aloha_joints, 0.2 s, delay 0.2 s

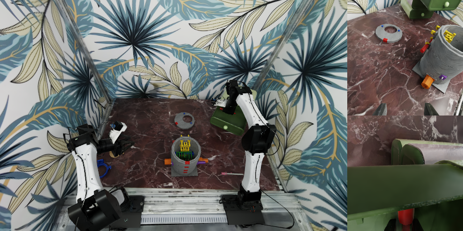R joints 4 127 129 -74 10 -62, 497 -305 173, 29 -16 -94, 85 -41 33, 16. L joints 29 67 63 -77 60 68, 238 265 253, 45 -74 -50, -78 -60 19, 39. Camera -99 68 890, 61 -2 -79, -1 -100 2
[0.499, 1.166, 1.098, -1.342, 1.047, 1.195, 0.44, 0.064, 2.209, 2.245, -1.295, 0.182, -1.083, 0.18]

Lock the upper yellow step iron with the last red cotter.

[0.499, 1.166, 1.098, -1.342, 1.047, 1.195, 0.45, 0.061, 2.210, 2.225, -1.272, 0.182, -1.085, 0.17]
